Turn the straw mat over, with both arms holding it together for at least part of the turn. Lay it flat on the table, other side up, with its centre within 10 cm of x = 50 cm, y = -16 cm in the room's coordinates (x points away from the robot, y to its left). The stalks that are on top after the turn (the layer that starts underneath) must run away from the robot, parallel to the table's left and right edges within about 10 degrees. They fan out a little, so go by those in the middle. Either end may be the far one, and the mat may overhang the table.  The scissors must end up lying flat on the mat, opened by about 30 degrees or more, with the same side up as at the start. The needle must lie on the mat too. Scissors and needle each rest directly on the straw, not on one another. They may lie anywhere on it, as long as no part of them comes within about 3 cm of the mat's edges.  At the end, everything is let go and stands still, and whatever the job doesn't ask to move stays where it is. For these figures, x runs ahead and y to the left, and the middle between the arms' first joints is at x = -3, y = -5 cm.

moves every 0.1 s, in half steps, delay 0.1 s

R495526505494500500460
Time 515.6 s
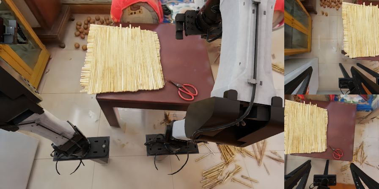C560 R541581353497588548600500507086 L397582344500588548600499502095

R489550511487500499460
R479594520475500499460
R470622533468500498460
R466648542464502497463
R467658546462504496482
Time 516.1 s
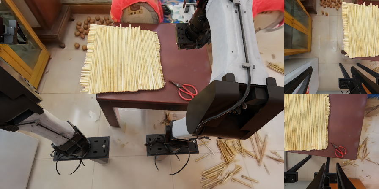C560 R536600355496596529600502508013 L397582344500588548600499502095

R467658548464504495500
R466656551464504495500
R469648546470504496500
R471642539474502497500
R482612524485502498500
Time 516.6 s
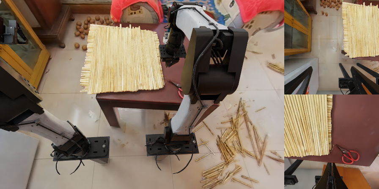C560 R529632362497600501600502507009 L397582344500588548600499502095

R490586515493502498500
R494546510
R496520507
R497508503
R496506499
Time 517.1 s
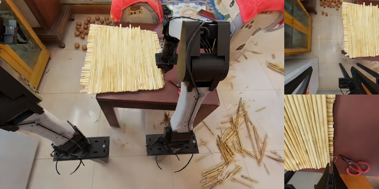C560 R529642364498600500600502506009 L397582344500588548600499502095

R496506493
R498506492
R500506492
R500504494
R501502496
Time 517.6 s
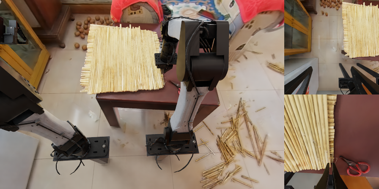C560 R528643364498600499600502506009 L397582344500588548600499502095

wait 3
R503512497
R508522498
R508530500
R510530506502498501500
R507518511
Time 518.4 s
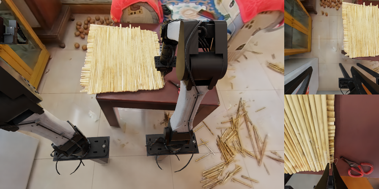C560 R528647362499600496600502506009 L397582344500588548600499502095

R508508512506498500500
R506500513506498500500
R507500511
R506500507
R508500506
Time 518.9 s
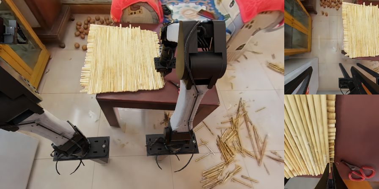C560 R528648363499600498600502507009 L397582344500588548600499502095

R505500505
R505498505
hold
hold
hold
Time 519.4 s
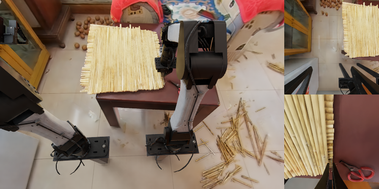C560 R529648363499600498600502508009 L397582344500588548600499502095

hold
R500504500
R500510500
R500514500
R500518500
R500520500
R500520500
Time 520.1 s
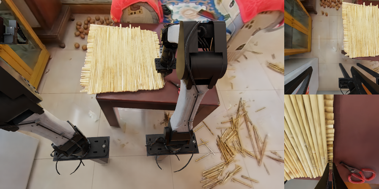C560 R529650363499600499600502508009 L397582344500588548600499502095

R500516500
R500516500
R500516500
R500516500
R500516500
R500516500
R500514500
R500514500
R500506500
R502496501
R504496501
R504496501
R505500503
R505504505
R505510503
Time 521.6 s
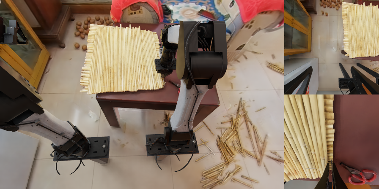C560 R530650363498600499600502508009 L397582344500588548600499502095

R505516503
R504516501
R504516501
R504514501
R504516501
R504514501
R504514501
R504514501
R504514501
R504504501
R504492501
R504492501
R504492501
R505492503
R505494503
R503494503
R499494504
R497494503
R496496501
R496500499
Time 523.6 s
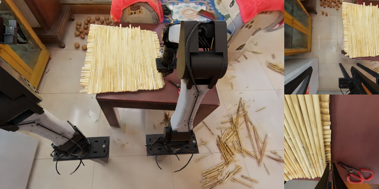C560 R530649364499600499600501507009 L397582344500588548600499502095

R496500499
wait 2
R496500501
R494500502
R496502501
R496504501
R496508501
R496512501
R496516501
R496518501
R498516499
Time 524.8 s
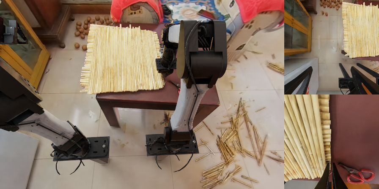C560 R530650364499600498600501507009 L397582344500588548600499502095

R497514497
R496512493
R497512490
R497512490
R497512490
